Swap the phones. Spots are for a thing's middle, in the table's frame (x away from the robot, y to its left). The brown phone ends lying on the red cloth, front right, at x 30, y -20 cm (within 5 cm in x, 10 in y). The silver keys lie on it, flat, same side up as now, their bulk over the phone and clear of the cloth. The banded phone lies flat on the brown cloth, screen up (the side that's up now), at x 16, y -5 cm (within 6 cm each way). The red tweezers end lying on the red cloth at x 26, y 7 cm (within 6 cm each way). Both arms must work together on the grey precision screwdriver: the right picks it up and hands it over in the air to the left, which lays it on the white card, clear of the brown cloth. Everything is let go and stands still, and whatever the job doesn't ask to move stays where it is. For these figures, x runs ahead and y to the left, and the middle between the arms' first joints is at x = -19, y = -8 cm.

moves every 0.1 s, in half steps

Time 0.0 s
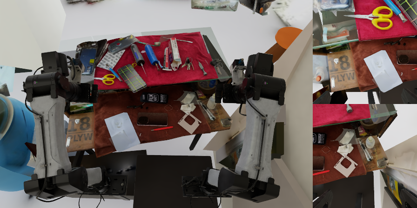C558 R568644345503586550600499495094 L429645348500587548600501498095

R496508524500496500460 L520514484502510508460
R491516546502492499460 L541528467503520516460
R485528585502486501460 L570550453504536528460
R478536612504480501476 L582556451511546538460
R475542636506474500486 L580572475513552546460
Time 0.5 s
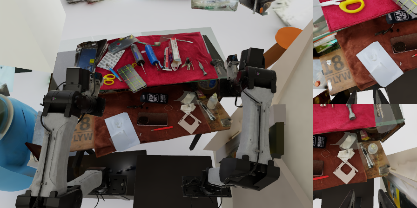C558 R567650357500587549600500501033 L444655339502588548596512475018

R470538650511472501500 L573584500516552549473
R467526653515470502500 L565592537519550551490
R466520649518470503500 L563596559521552552500
R468512626515474502500 L561592580525554549500
R469508603513476502500 L563592594525556549500
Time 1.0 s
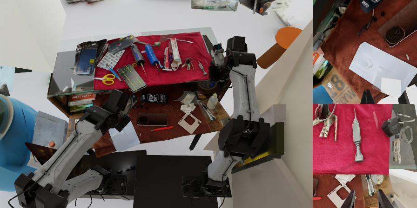C558 R564660384492586551599499516032 L459679342495586551571539441000

R474502570511482503500 L564592606524558547500
R478496546509486504500 L568590612526560547500
R482494526505490503500 L568588614527562544500
R482492518505492503500 L571584611527562542500
R482494511503492503500 L564568598525554535500
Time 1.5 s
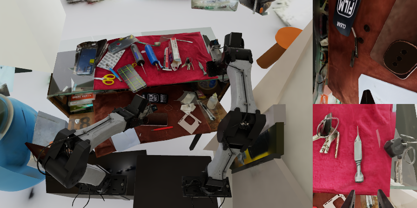C558 R563660391490584553598498521032 L471703359492581558529557424000

R483498507501492504500 L558552587523548531500
R485500506501494504500 L544528564521536521500
R485498506501494504500 L533516549517526516500
R487500506 L520502532513516509500
R491500505 L512496519508510506500
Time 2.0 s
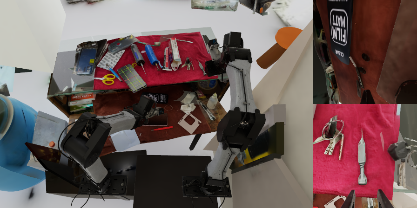C558 R561660392488583554597500523032 L478710369495576565508565425000

R496500501 L505494511506504505500
L502496508
L502498506
L502498506
L503498503
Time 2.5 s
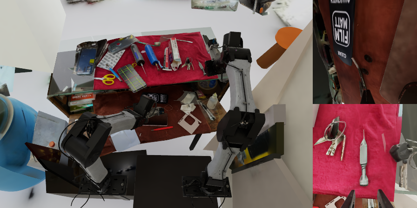C558 R560660392487583554597500524032 L478710370495575566506566425000

L503498503
L503496503
L501496504
hold
hold
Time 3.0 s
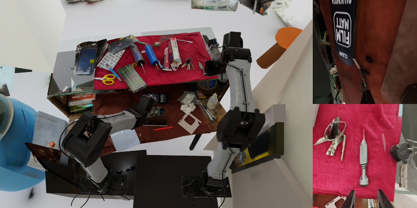C558 R560660392487583554597500524032 L478710370495574567505567426000

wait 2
L499506502
L500510506
L500512506
L500514508
L501512510
L501510510
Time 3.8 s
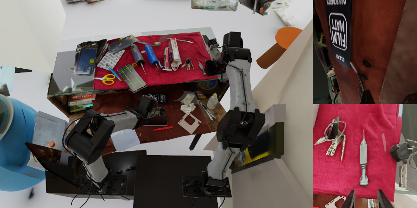C558 R560660392487583554597500524032 L479713371495575566504567426000

L498512509
L498512509
L496514509
L497516505
L497516503
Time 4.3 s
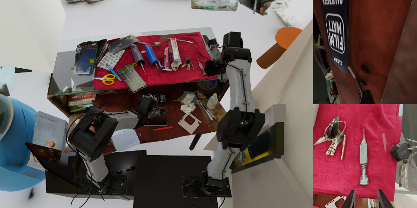C558 R560660392487583554597500524032 L479715372495574567505567426000

L496516501
L496518499
L494520495
L492522494
L491524492
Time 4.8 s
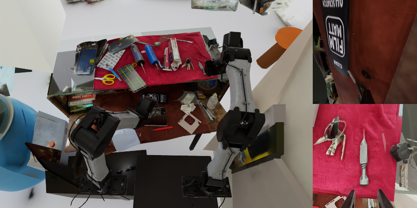C558 R560660392487583554597500524032 L480716374495573568505568427000

L491526490
L488528489
L488530487
L488530487
L488530487
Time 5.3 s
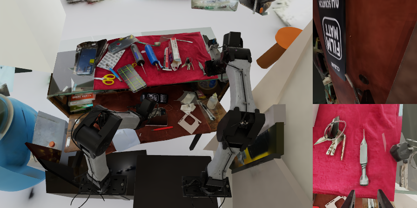C558 R560660392487583554597500524032 L480718374496573569505569428000

L488532487
L485536485494500502500
L485538484492500502500
L500500500500500500500
L500500500
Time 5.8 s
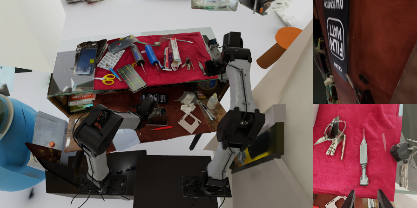C558 R560660392487583554597500524032 L481718375496571571506571430000

hold
L497504497
L496506493
L496508493
L496506493
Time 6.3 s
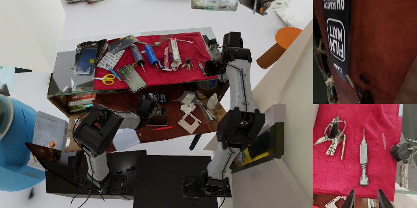C558 R560660392487583554597500524032 L481718376496571571506571430000

L496506495
L496504495
R493520512 L499512496
R484540525 L499520496
R483556536 L498520486498496501500
R483568540 L500518477498492501500
R487558535 L497516468496488501500
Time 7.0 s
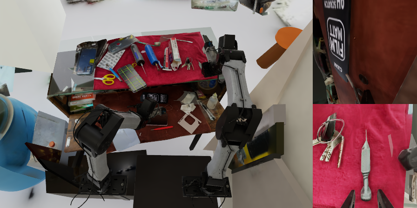C558 R559667396487584552597500525032 L481718375495570571507571430000

R492540529 L496518457494484502500
R493520519 L493520448492484500500
R493514512 L490520443490482501500
R493516506 L487520439488480501500
R493516504 L486520435486480502500
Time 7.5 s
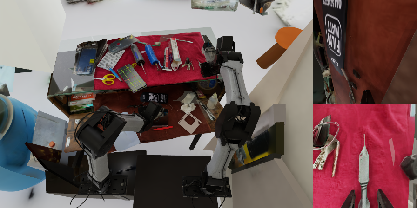C558 R559668399487583554597499524032 L482718371488569571514572432000

R493516504 L487520433484482503500
R493518504 L487520433484482503500
R494514502 L488518437484482503500
R496514499 L487518441484482503500
R497514497 L488518449486488502500
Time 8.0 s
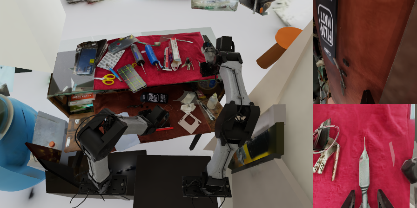C558 R558669400487582555597499524032 L482718364481571568521571432000

R496514495 L487518456488492501500
R498514494494500500477 L488518464488496501500
R498514494494500500477 L488518466488498501500
R502514493494500500488 L487518468488498501500
R507512494494502500495 L487518470488500503500
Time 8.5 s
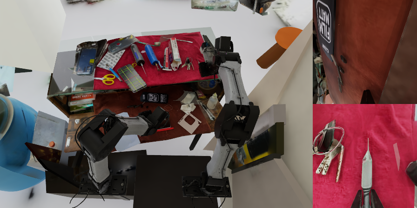C558 R557669400486582555597500525014 L482718363479571567523570433000

R507512494 L489518470488500503500
R507512494 L488518472488500503500
R507486494496500499504 L490490480488500503500
R505460494 L490464488490502503500
R504444493 L494432500492502502500
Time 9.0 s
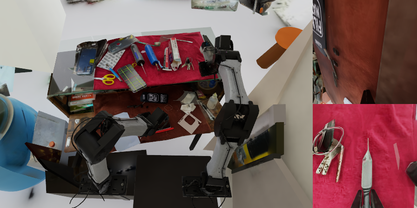C558 R557668400486584553597501525014 L480717358479576562522565427000

R503432489 L501404516
R501436489 L512382521502496487500
R501444496508500500500 L513374517502490477500
R500452500511500501500 L510380491493480460540
R500456506513498501500 L508388471484474451540
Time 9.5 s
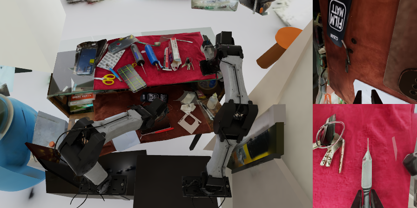C558 R557666397487587547597502524014 L481700354485583554531555423026

R499452511515498500500 L510392462476470440537
R499450513516498499500 L514390463473468435513
R499454513516498499500 L519386474470466432507
R500468506513498501500 L524382481469468430500
R499474504511498501500 L524378491469468430500
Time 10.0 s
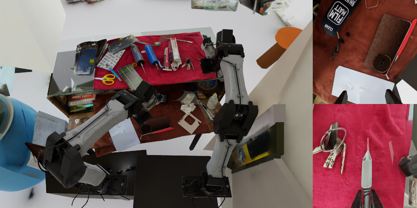C558 R557663398487586550597500524014 L482682346509594532562519424051

R499476504509498502500 L526374497471470429500
R498478501507500502500 L529372508471470429500
R498480499506500500500 L532374518473472429500
R498482499 L533386536471472429500
R498488499 L534398546469474430500
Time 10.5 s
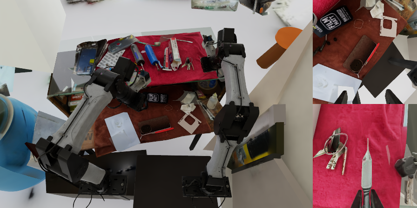C558 R557660399487584553597499524014 L484660347543589517577474442051

L535406563469474430500
R498508501 L533406572471476429500
R498510501 L533408584475476426500
R498510501 L531410593476474426500
R498510501 L529420594481476433500
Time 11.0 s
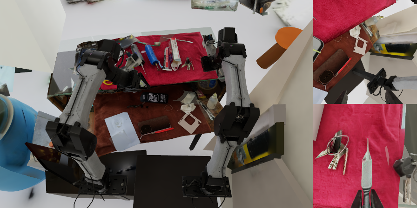C558 R557659398487583554597499524014 L488648359573568507567431472051

R500510500 L527424594484478438500
R500510500 L522432583496484449500
R500510500 L515438573503488460500
R500508500 L510450555511492474500
R502510499 L505456546518496484500
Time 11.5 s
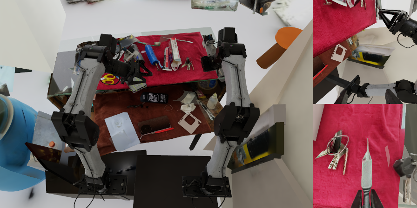C558 R557659398487583554597499524014 L491642368587550507550414492051

R502508499 L501466539523498491500
R500508500 L498470538525498493500
R500508500 L498476536526500495500
R500508500 L498478536526500497500
R500508500 L497480532524500497500
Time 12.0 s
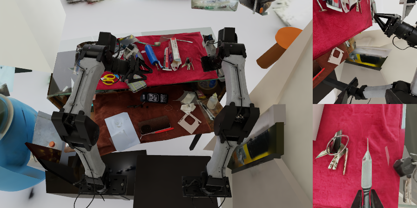C558 R557659399487583554597499524014 L491640370588547509548413490051

R500508500 L496484524520500498500
R500506500 L498492515514500498500
L500496508508502500500
hold
hold
